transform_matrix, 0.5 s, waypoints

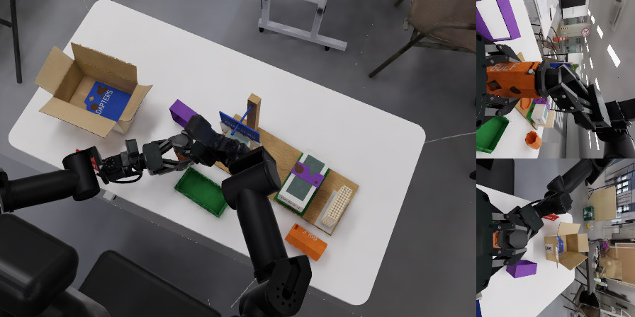R 479 16 201, -2 82 -58, 100 2 0, 34. L 483 15 111, 70 -71 -10, -71 -70 0, 56. Camera 188 -314 1340, 27 15 -95, 49 -87 0
right matrix: -0.008 1.000 -0.016 0.479 0.576 0.018 0.817 0.016 0.817 -0.003 -0.576 0.201; gripper: 0.034
left matrix: 0.065 -0.710 0.701 0.483 -0.070 -0.704 -0.707 0.015 0.995 -0.003 -0.095 0.111; gripper: 0.056

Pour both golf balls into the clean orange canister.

right matrix: 0.013 1.000 0.014 0.457 0.576 -0.020 0.817 -0.008 0.817 -0.003 -0.576 0.229; gripper: 0.000
left gripper: 0.049
